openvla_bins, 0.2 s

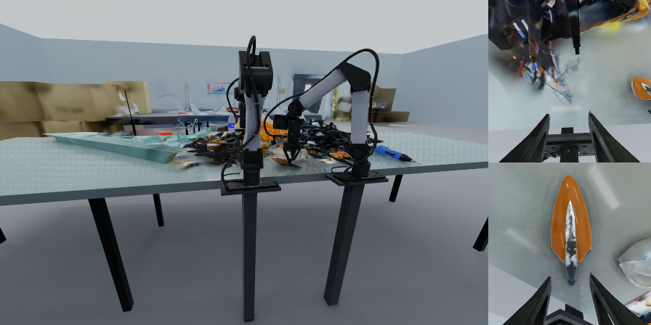R 236 -16 907, 0 95 32, 56 -27 78, 51. L 5 -87 891, -1 89 46, 100 -3 9, 52. Camera 316, 0 -95 -32

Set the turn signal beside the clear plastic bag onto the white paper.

128 137 131 128 128 127 143 128 128 128 128 128 128 146
